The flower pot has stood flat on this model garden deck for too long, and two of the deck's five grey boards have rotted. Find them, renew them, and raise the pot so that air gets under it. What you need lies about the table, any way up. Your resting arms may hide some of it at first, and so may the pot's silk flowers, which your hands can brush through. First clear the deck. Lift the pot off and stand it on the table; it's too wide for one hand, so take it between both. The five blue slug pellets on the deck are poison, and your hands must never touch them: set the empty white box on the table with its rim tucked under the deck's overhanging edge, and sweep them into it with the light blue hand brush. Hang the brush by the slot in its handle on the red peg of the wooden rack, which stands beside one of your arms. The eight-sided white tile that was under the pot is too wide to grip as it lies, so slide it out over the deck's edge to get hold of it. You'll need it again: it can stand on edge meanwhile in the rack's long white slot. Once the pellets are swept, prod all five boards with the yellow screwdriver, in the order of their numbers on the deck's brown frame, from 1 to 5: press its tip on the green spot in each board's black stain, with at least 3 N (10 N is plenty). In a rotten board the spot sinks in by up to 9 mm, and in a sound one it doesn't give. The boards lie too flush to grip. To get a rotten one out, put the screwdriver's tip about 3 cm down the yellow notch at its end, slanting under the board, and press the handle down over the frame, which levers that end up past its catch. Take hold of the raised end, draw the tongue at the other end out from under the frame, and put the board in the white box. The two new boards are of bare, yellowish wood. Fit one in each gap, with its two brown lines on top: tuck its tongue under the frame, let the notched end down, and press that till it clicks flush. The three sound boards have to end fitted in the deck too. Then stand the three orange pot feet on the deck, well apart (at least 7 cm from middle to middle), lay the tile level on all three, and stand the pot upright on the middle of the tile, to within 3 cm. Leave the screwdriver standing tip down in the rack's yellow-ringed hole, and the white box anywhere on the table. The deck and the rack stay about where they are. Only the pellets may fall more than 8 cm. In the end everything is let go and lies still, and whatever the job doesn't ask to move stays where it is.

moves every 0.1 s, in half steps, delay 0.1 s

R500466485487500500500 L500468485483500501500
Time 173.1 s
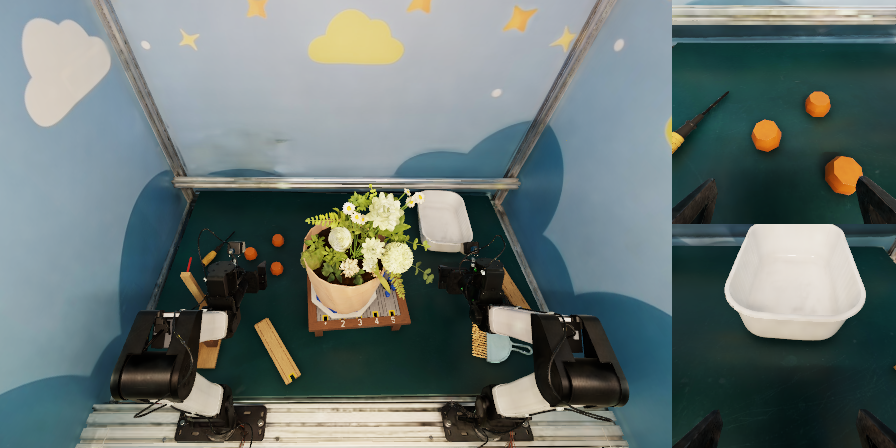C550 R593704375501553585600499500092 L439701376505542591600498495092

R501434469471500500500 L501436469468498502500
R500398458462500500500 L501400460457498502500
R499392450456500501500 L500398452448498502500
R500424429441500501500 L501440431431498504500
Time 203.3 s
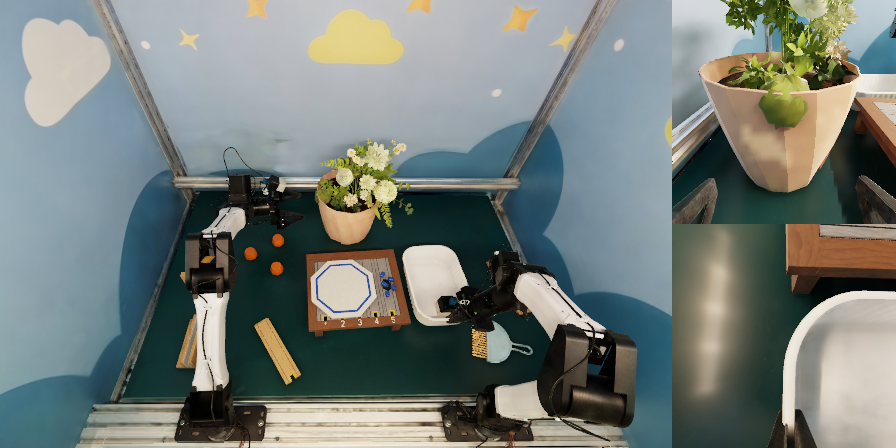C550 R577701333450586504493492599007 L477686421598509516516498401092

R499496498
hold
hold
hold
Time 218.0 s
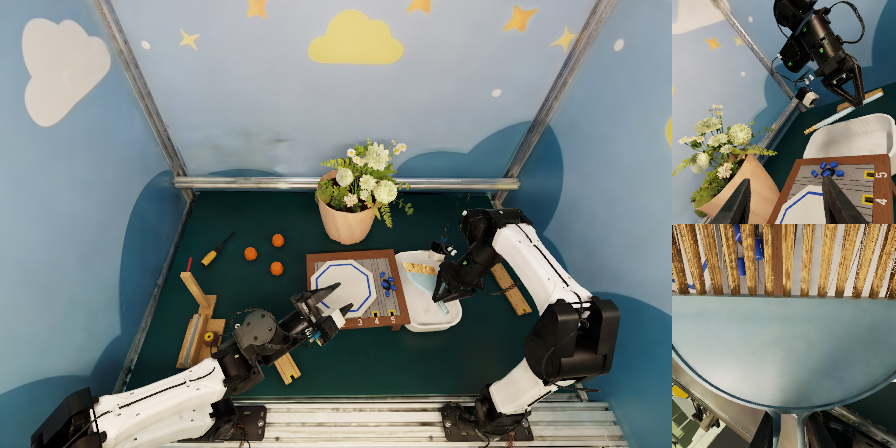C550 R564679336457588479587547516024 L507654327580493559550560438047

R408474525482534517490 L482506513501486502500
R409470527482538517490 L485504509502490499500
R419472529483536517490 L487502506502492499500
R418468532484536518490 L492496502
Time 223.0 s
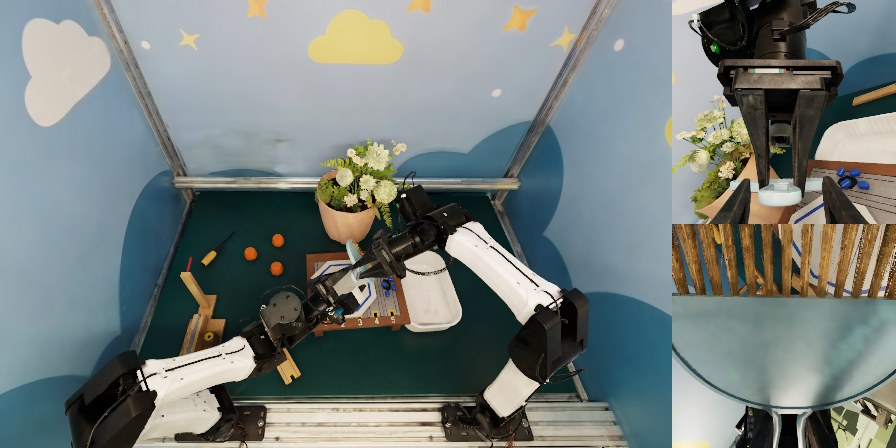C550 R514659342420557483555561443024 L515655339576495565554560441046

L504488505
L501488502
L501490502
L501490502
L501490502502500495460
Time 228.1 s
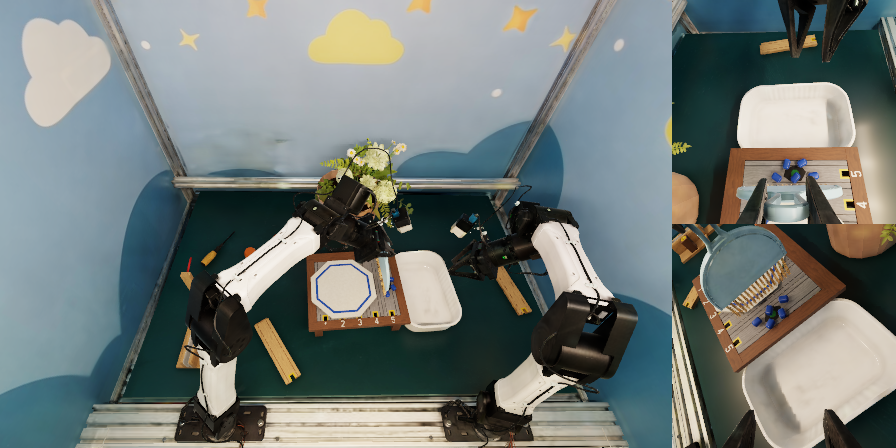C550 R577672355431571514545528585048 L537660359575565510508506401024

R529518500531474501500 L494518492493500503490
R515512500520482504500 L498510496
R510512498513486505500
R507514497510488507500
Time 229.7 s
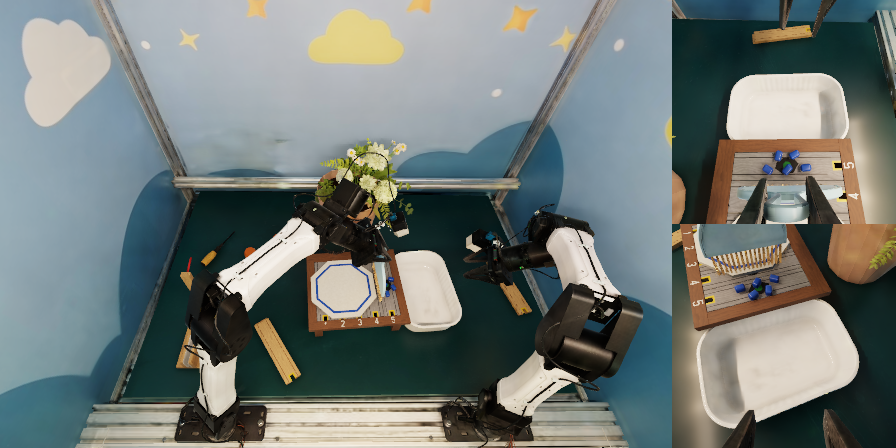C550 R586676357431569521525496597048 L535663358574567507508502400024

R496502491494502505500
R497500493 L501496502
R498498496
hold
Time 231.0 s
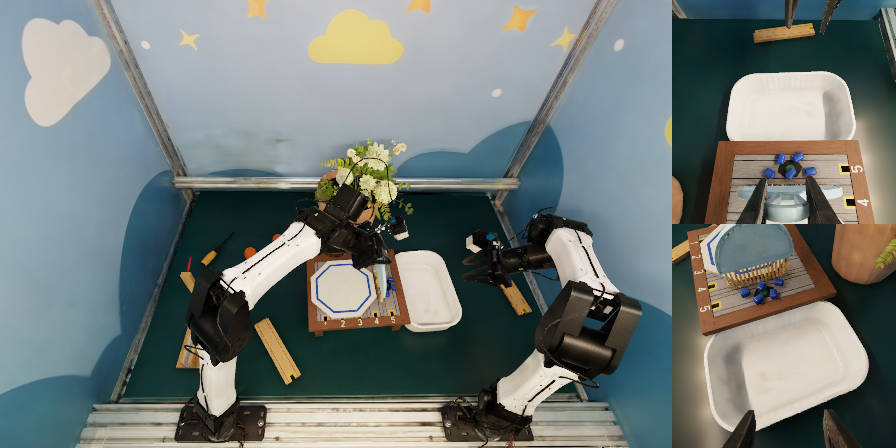C550 R585676356428567519526501597048 L536667359575566508508503400024

L509500491
L521500493
L533500496
L545502497
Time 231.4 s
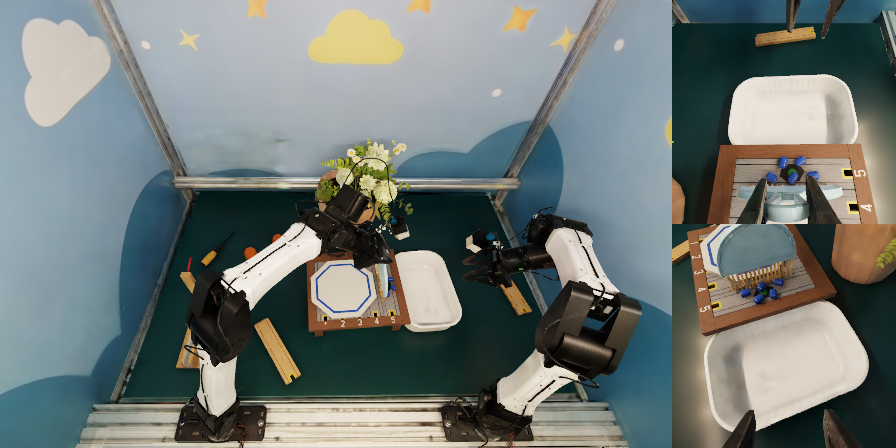C550 R585676356428567519526501597048 L538666359576565509508504400024

L547504500
L544508504
L543506507
L540506506
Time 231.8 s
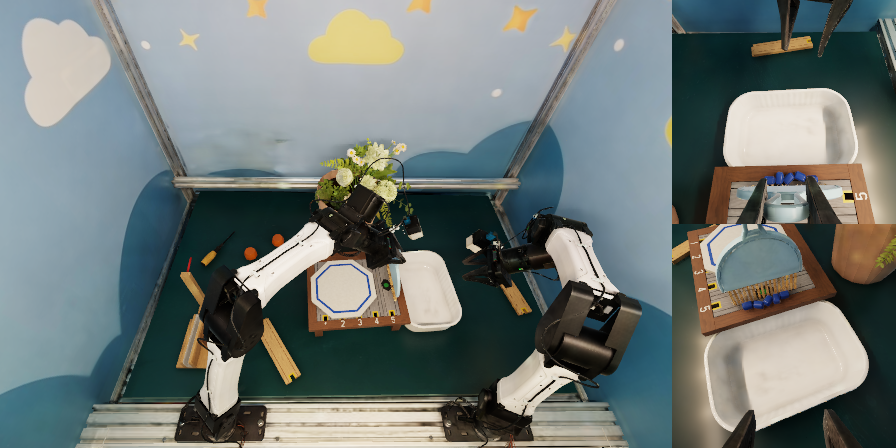C550 R585676356428567519526501597048 L545666359577564508506504400024

L541508503
L538512502
L529502500497498504490
L517494499496498502490
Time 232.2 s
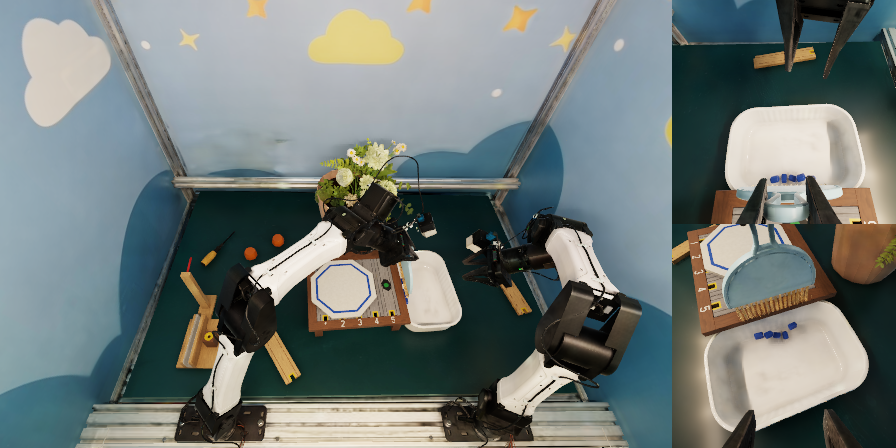C550 R585676356428567519526501597048 L552665360578562509507506400024

L494464496496496497490
L475440494498498492490
L474452492497498495490
L479458488
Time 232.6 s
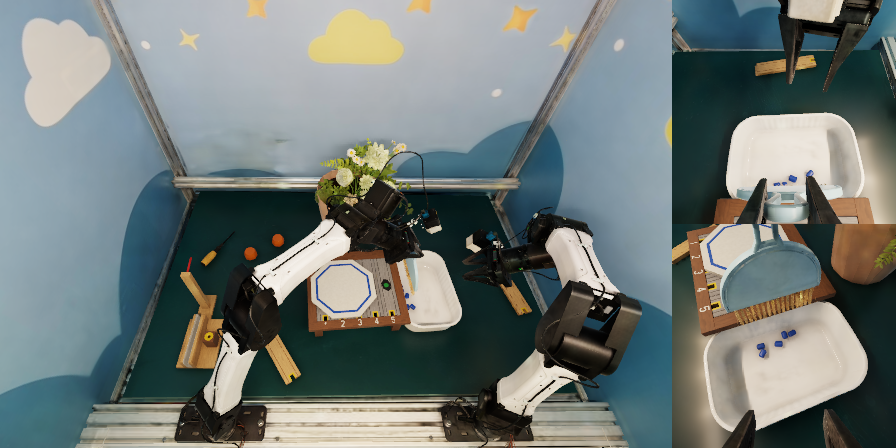C550 R585676356428567519526501597048 L555662361579561509507505400024

L482458489
L485462487
L485462487
L486462489
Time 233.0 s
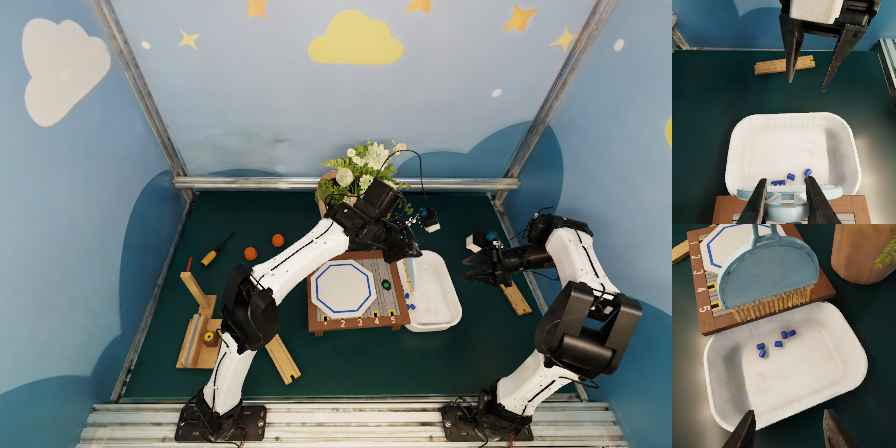C550 R585676356428567519526501597048 L554661361579561508508504400024

L489466490
L493478494
L496494497
L498508501
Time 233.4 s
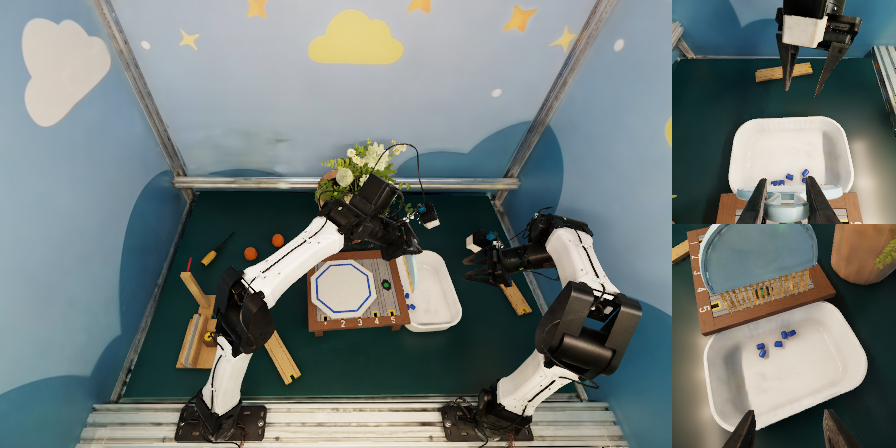C550 R585676356428567519526501597048 L552655359580559509507505400024

L501512502
L501510502
L501510502
L501510502
L501508502
L501508502
L501508502
L501508502
L471502505498492501490
L442494507498482501490
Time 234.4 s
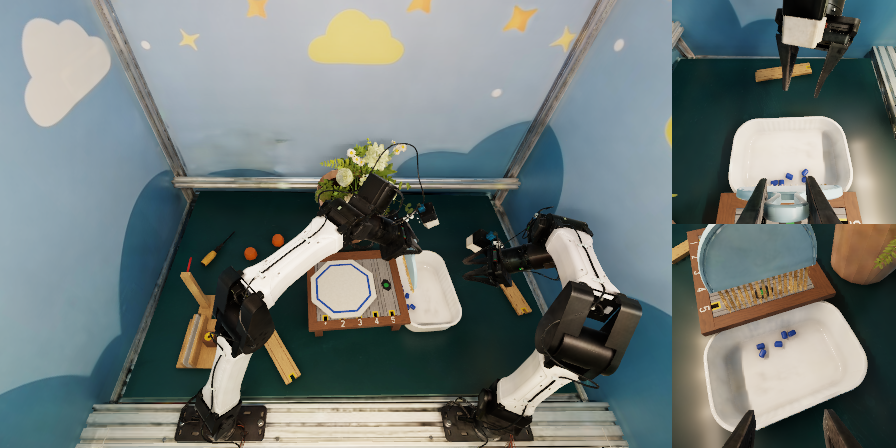C550 R585676356428567519526501597048 L552656359580559509508504400024

L417486510498474501490
L439464511505478497490
L442452514511478495490
L436462514509476496490
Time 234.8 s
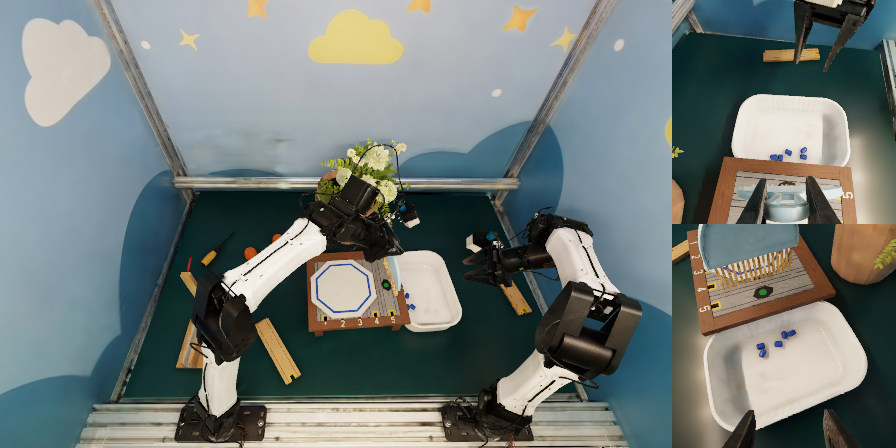C550 R585676356428567519526501597048 L541656360578562514517500402024

L417480512504472500490
L407484519504468500490
L406482522506466499490
L409484518506466499490
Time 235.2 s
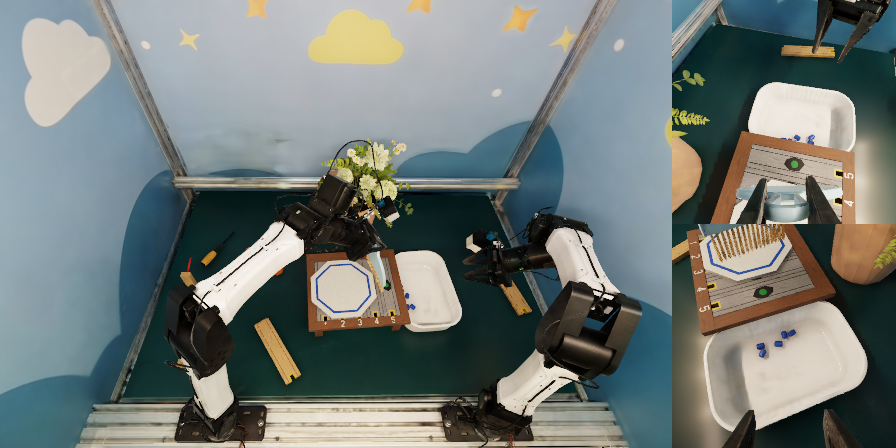C550 R585676356428567519526501597048 L530654360575562522528500404024

L441486515506476499490
L441490516506476499490
L432494516504474500490
L415500516504470503490
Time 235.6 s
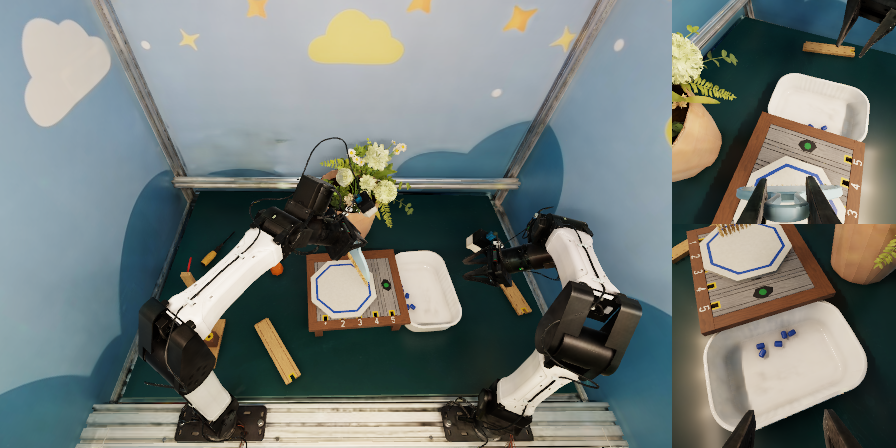C550 R585676356428567519526501597048 L517652362572562533541500409024

L434492515505476502490
L435492513505476502490
L430500511504474503490
L412510510502470504490
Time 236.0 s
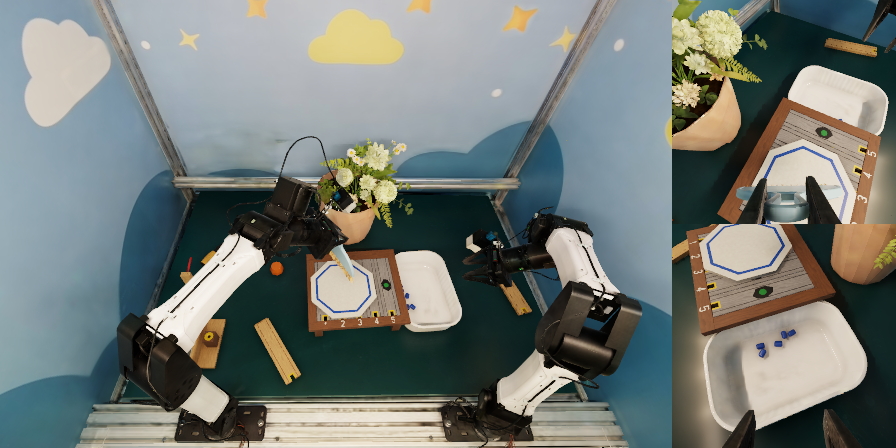C550 R585676356428567519526501597048 L506651364567562541552501415024

L431504512504476503490
L432502510504476503490
L429504509501476502490
L414510509499472503490
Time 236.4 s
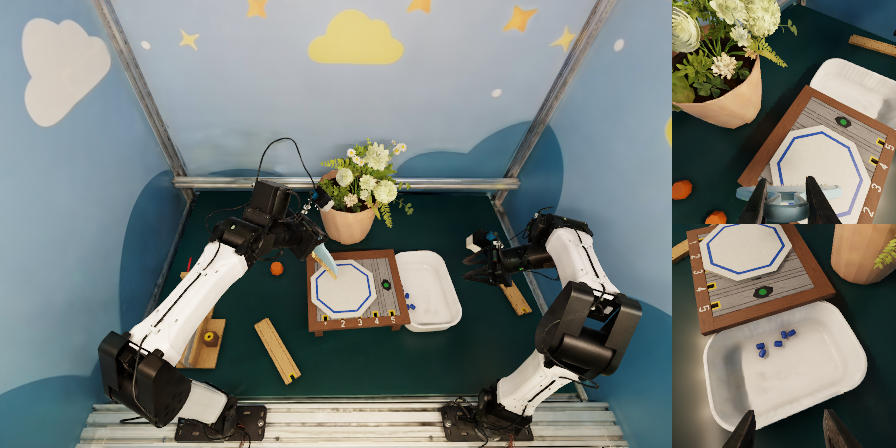C550 R585676356428567519526501597048 L494652365561562549562501422024

L434506509502476504490
L435510506502478504490
L429516504500476504490
L412518506498472505490
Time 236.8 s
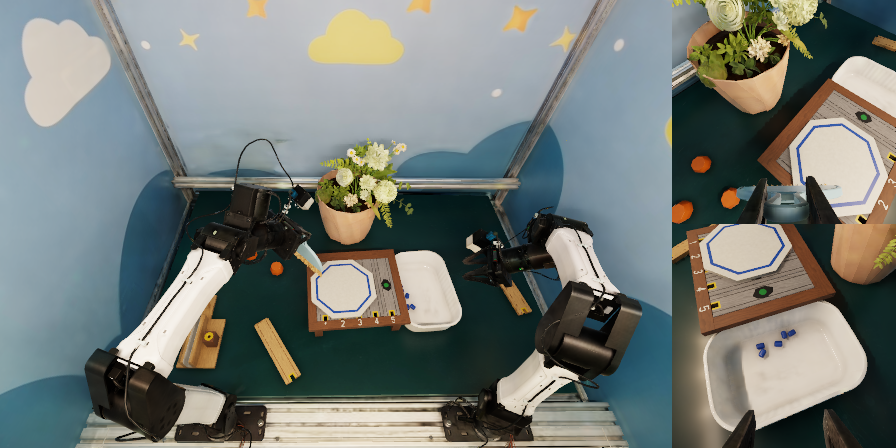C550 R585676356428567519526501597048 L483652366555562556571501430024

L433510507500478504490
L434510504500478504490
L428518503500476504490
L413522503497472504490
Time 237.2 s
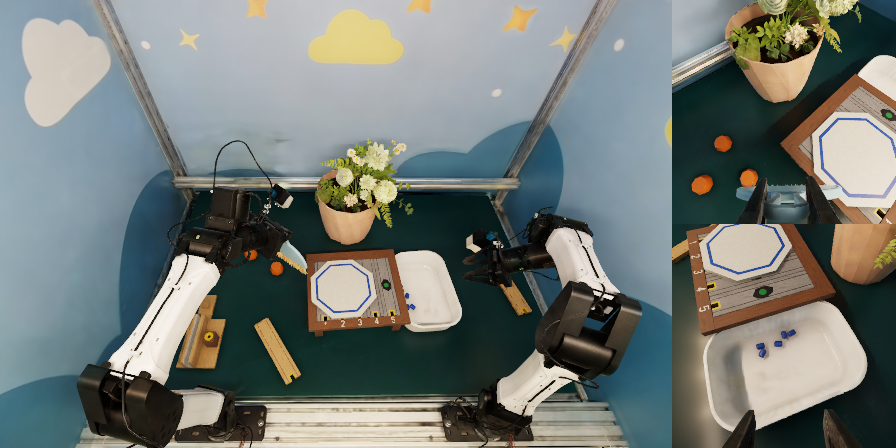C550 R585676356428567519526501597048 L471653368547563562579501439024

L433516503500478504490
L436514505500480504490
L431518504500478504490
L416522504498474505490
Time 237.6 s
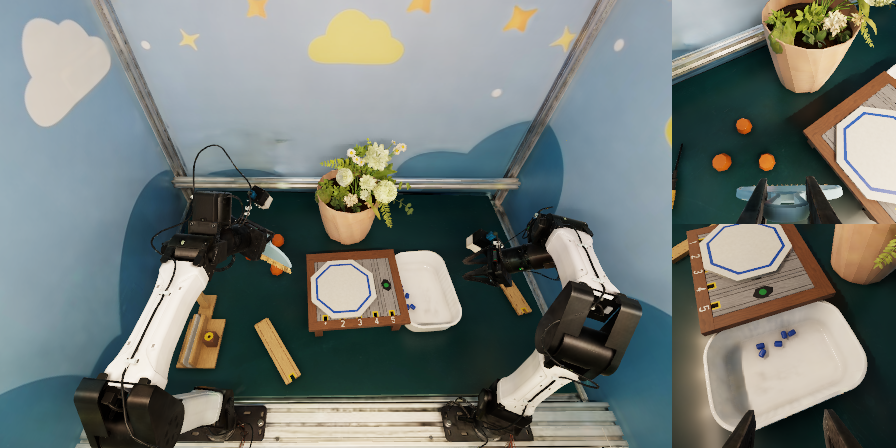C550 R585676356428567519526501597048 L461655368540564566585501448024

L435516504500480504490
L438514505500480504490
L432516505500480504490
L417522506501474506490
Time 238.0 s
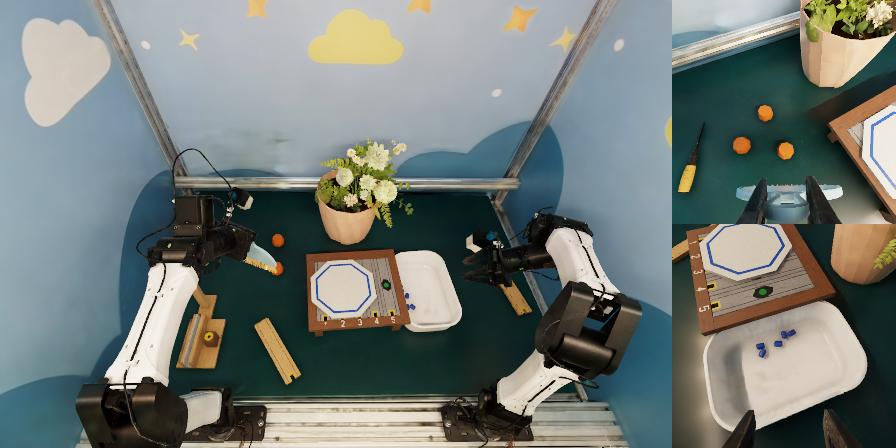C550 R585676356428567519526501597048 L448658369531565569592500460024

L435516506503480505490
L439518506503482505490
L432514510505480506490
L415520511503476507490
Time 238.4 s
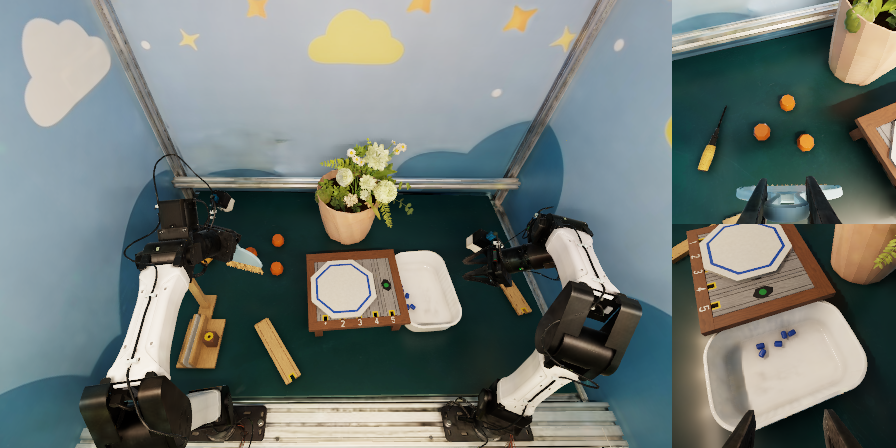C550 R585676356428567519526501597048 L437661370522566571596499471024

L436516510503482507490
L440522513503482507490
L432532514501480506490
L421542515499478507490
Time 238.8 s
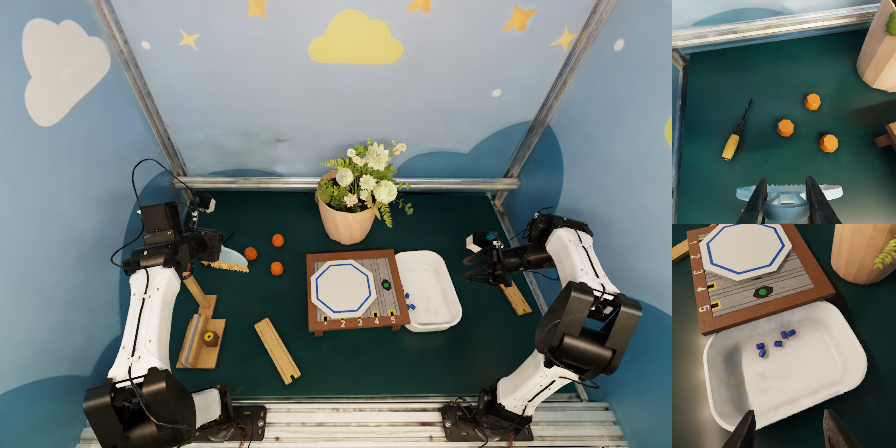C550 R585676356428567519526501597048 L427662370514566574598500482024

L432534514499480507490
L445532510501484506490
L452528507502486508490
L453530502501486506490
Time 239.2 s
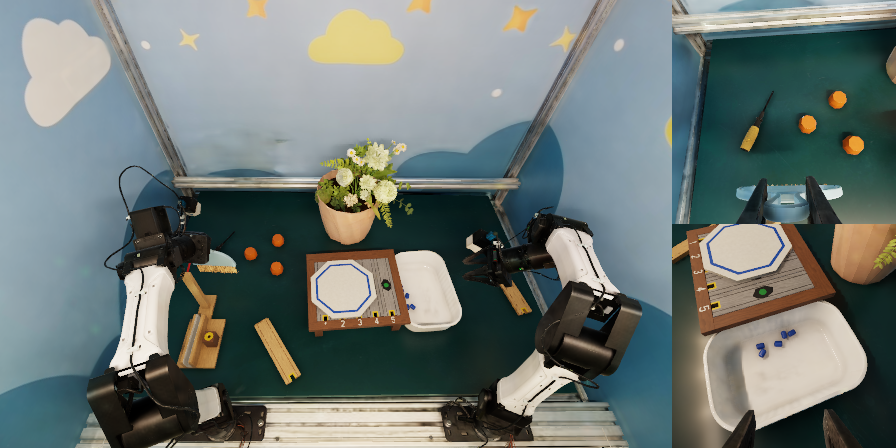C550 R585676356428567519526501597048 L417667371506567574600500492024

L455528503501488506490
L465524505501490506490
L476522500501494506490
L482522495501496506490
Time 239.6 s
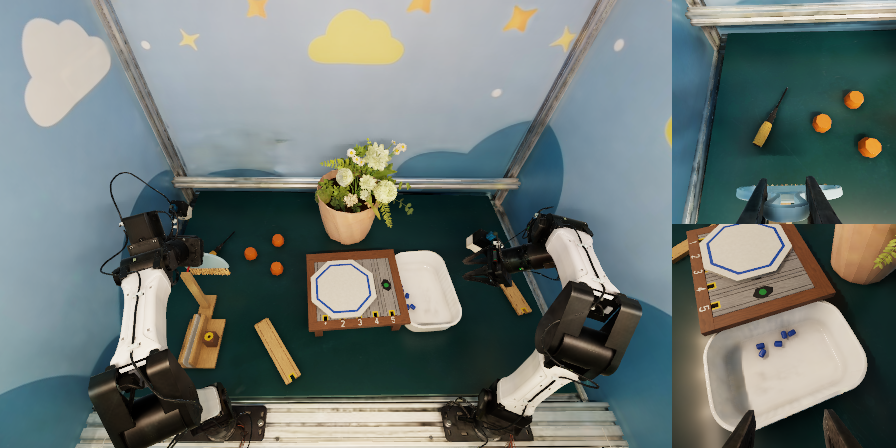C550 R585676356428567519526501597048 L412669370502567575600501497024

L487520491500496504490
L488516488501498506490
L490508489503498505490
L492506488503500507490
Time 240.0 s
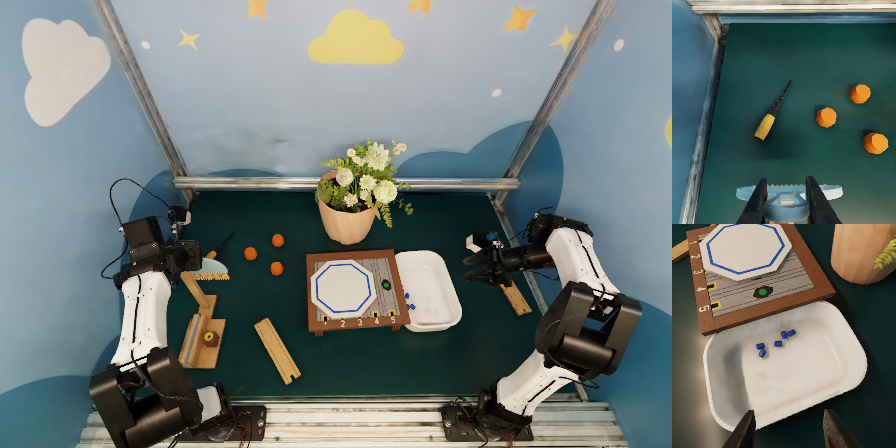C550 R585676356428567519526501597048 L411673368501568573600500499024

L494502492503500507490
L496500497505502506490
L497498499505502506490
L496498502503502507490
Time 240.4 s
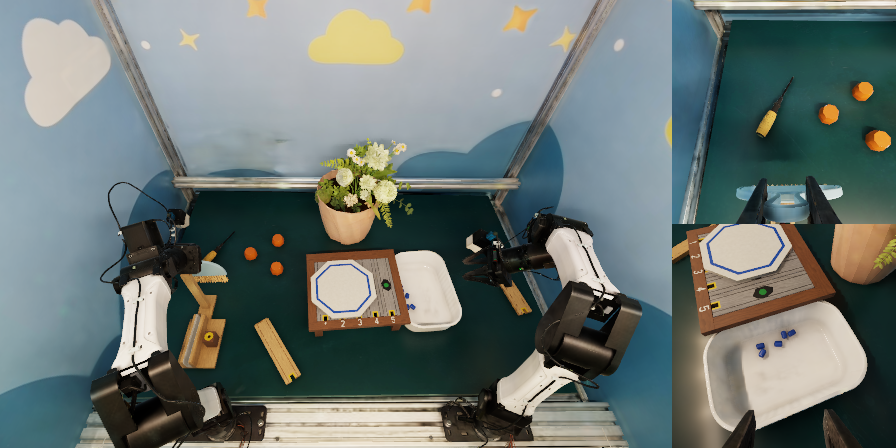C550 R585676356428567519526501597048 L410674367500568573600500500024

L498498501503502507490
L498498501503502507490
L498498501503502505490
hold
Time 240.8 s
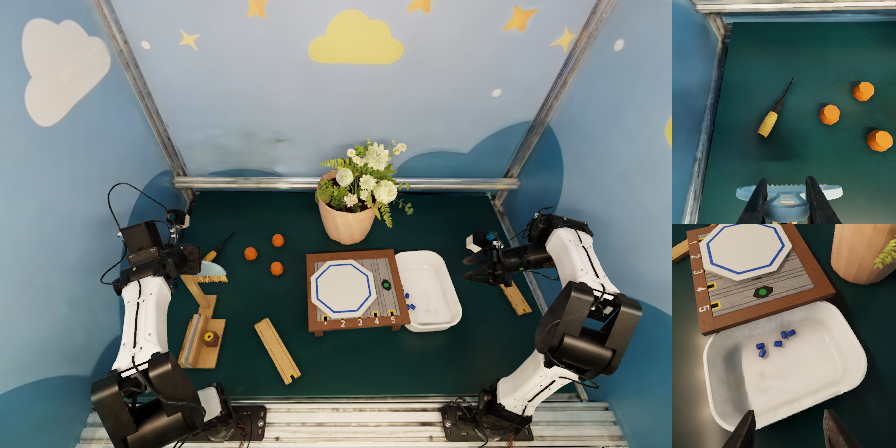C550 R585676356428567519526501597048 L410674367500567574600501499024

hold
hold
hold
hold
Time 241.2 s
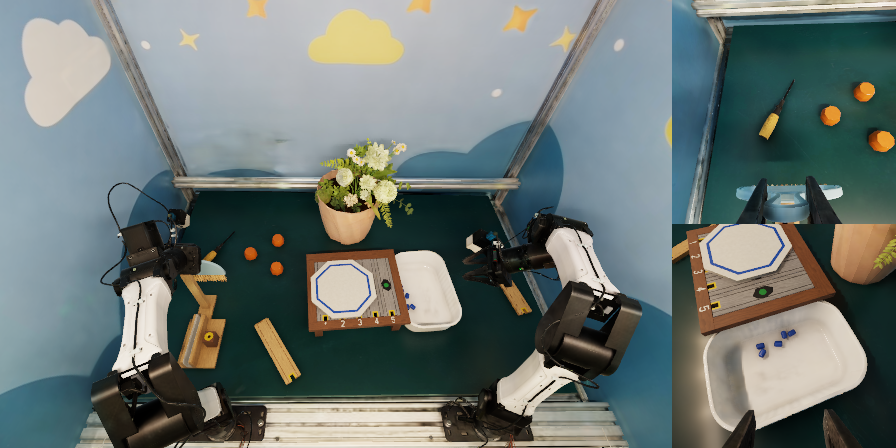C550 R585676356428567519526501597048 L410673367499567575600503499024

hold
L499506487
L501508478
L502510471
L500506471
L500506476
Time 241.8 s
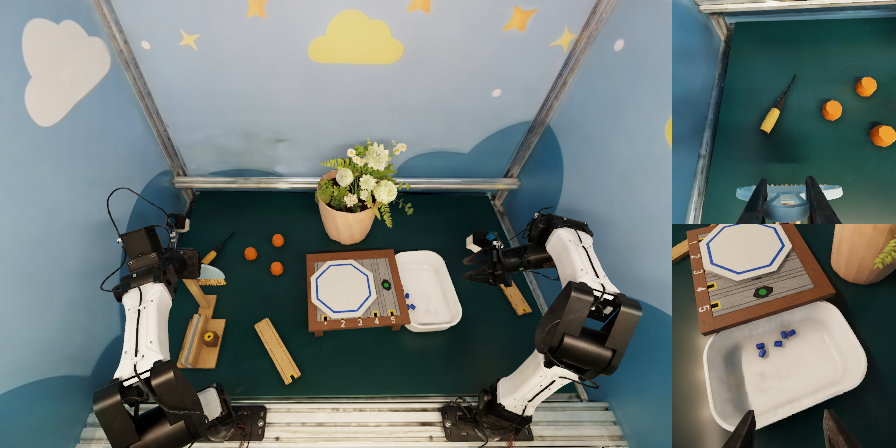C550 R585676356428567519526501597048 L410674365498567574600503499024

L504506485
L507508486
L508510483
L508510479
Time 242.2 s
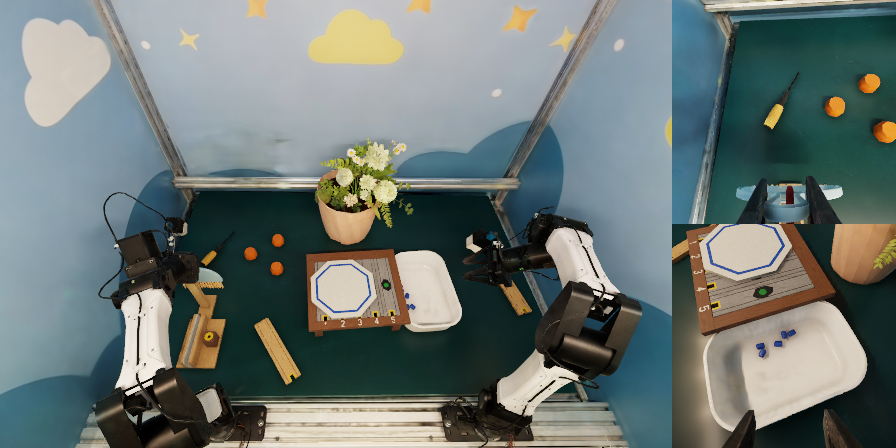C550 R585676356428567519526501597048 L409674362496566575600505500024

L508510479
L508508485499502494490
L508508489497502495490
L508508494497502495490
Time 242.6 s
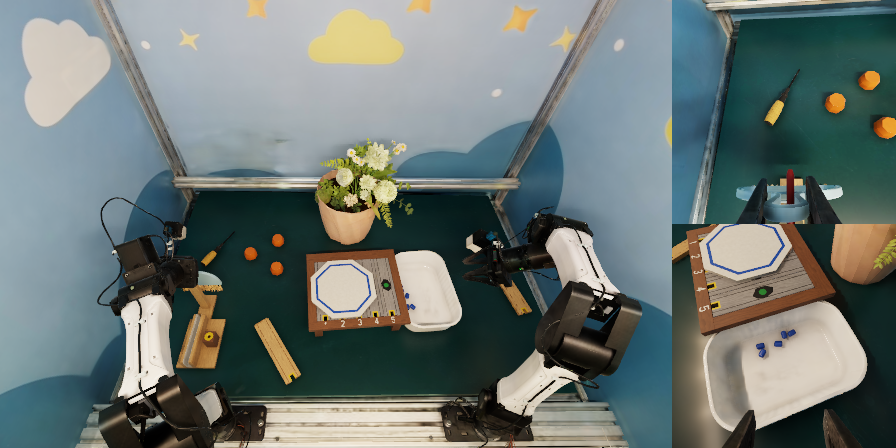C550 R585676356428567519526501597048 L409675359496566575600505500024

L508508494497502495490
L508508494497502495490
L508508494497502495490
L507508497497502495490
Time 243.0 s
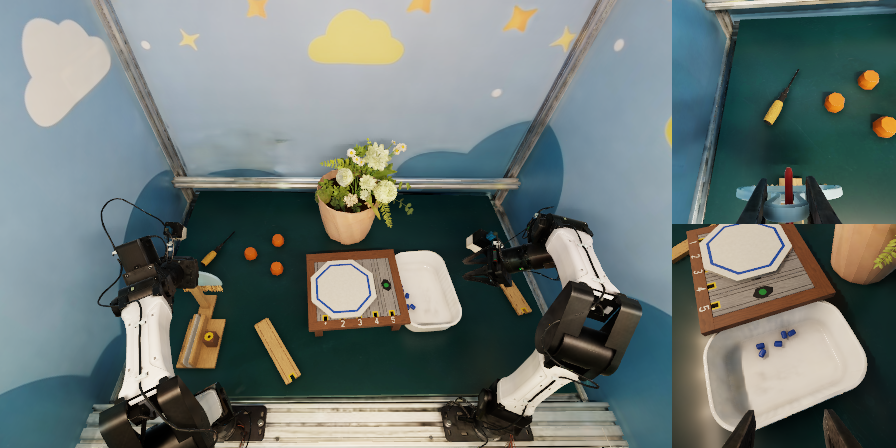C550 R585676356428567519526501597048 L409675359497566575600505500024

L505504497
L504504498
hold
hold
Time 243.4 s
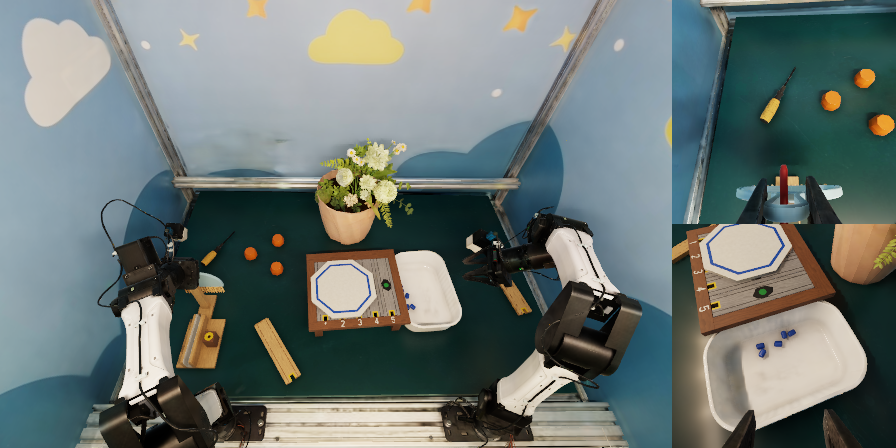C550 R585676356428567519526501597048 L410675359498566575600504499024

hold
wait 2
R471506500499494489500 L498500501500500500519
R443512500499490478500 L498500501500500500519
R436514499497488475500 L500500500500500500516
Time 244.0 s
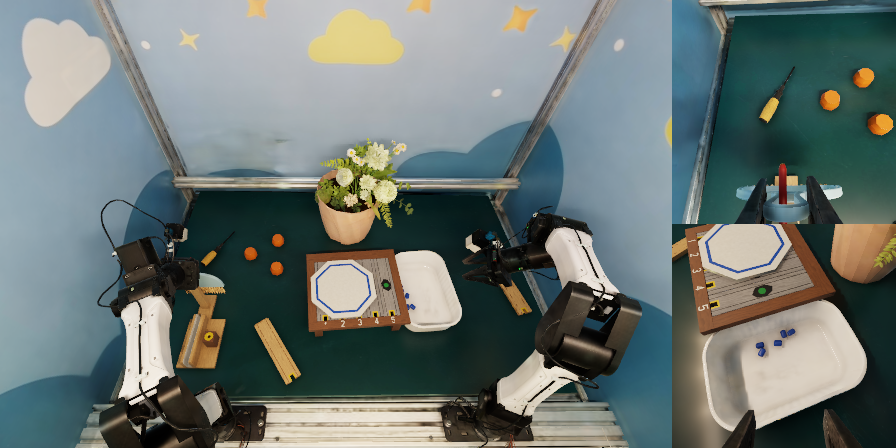C550 R584676356430569518525500597048 L410676359499566575600503499033

R428518498495490471500 L500476496
R435526504492494468500 L499454489
R447530505493496470500 L499442489
R441530506494494468500 L507430490501502497500
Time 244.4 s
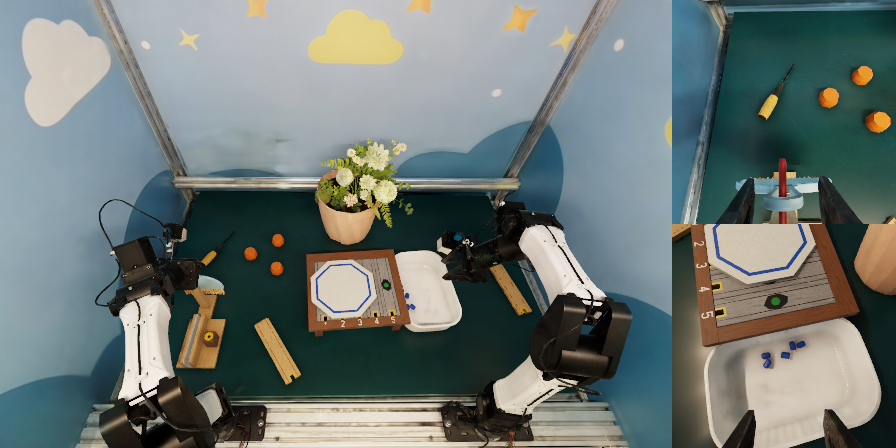C550 R570677356438578511514497599048 L410674358499567574600502500041

R440526508496496464500 L516434488499504494500
R446522512498496468500 L520446486498504492500
R441518516500496467500 L533460487494504483500
R441524521499496465500 L547472487492506473500
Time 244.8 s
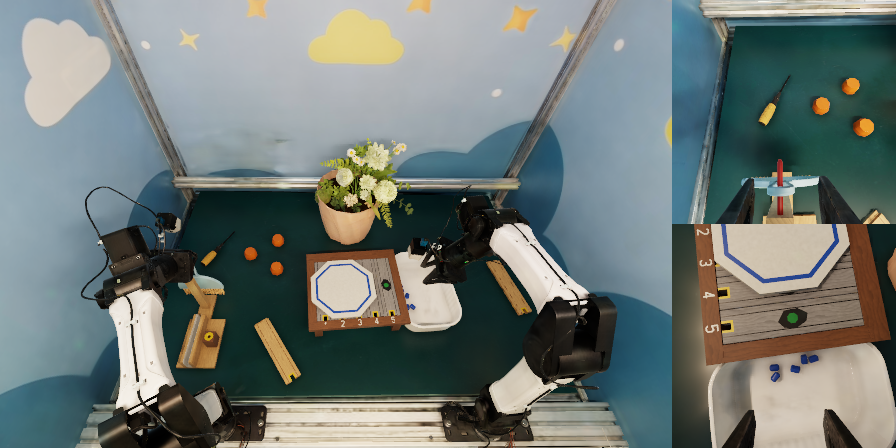C550 R560680354449586505506498600048 L411665357501567575600500499041

R450528521496498469500 L549478491491504471500
R440532517496494467500 L557486493490506465500
R439530515496494464500 L566496496488506459500
R446528512496496467500 L560496496489506463500
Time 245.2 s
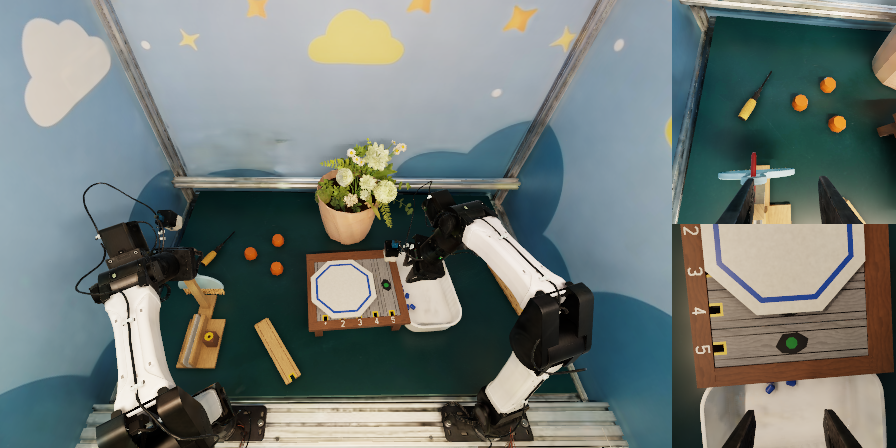C550 R548681357464593503498497600048 L417663356512569572599486497041

R443534505495494465500 L567498497489506459500
R446540503494496463500 L572498499490508454500
R464556504495498469500 L583504499490508450500
R482570500494500478500 L587510497488510446500
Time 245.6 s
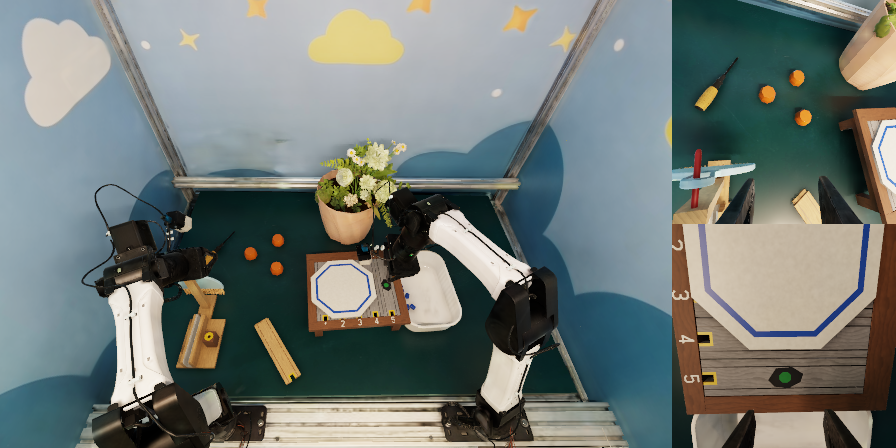C550 R536684358478597501491497600048 L426664355528569567594467495041

R506558499495504485500 L588518494486510442496
R510542507498506490500 L588524494485510443500
R504530509499504494500 L588526499486508442500
R503528507497504495500 L587524501489508443500
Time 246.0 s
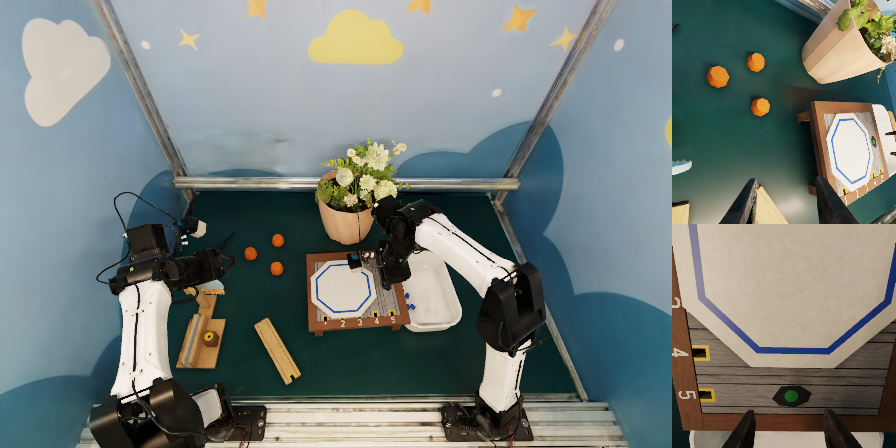C550 R534689356483599499490499599048 L437667354546564562584446494038

R503528505496502495500 L585522502489508443500
R503528505496502495500 L584520505492508444500
R504524503 L583518508492510444500
R504516503 L581522508493510443500
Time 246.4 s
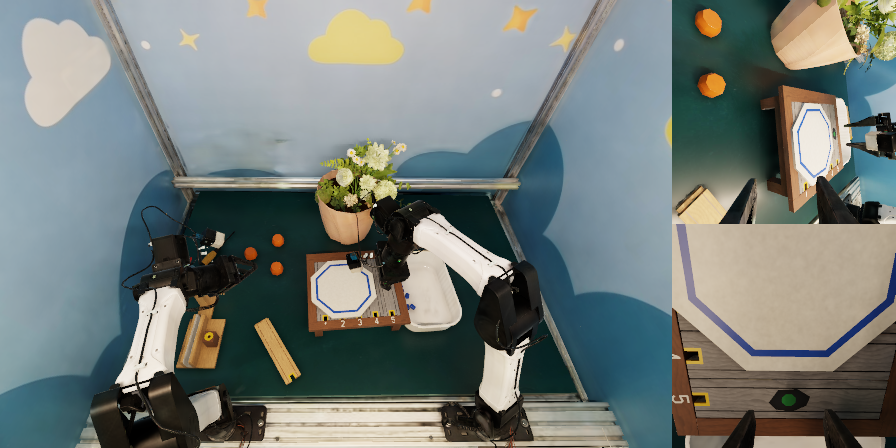C550 R534691357485599499491500600048 L452675353566552553563423497038

R503504501 L579522509493508443500
L579522509494508445500
L576520511497508446500
L565514516500508452500
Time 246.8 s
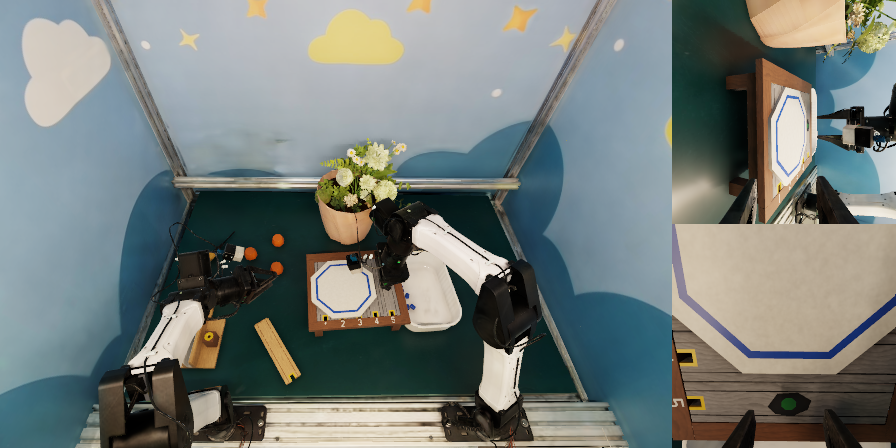C550 R534692357485599498491500600048 L465684351580537546540408504038

L552504518506506460500
L542492520509504467500
L534484517514504474500
L530484512514502478500
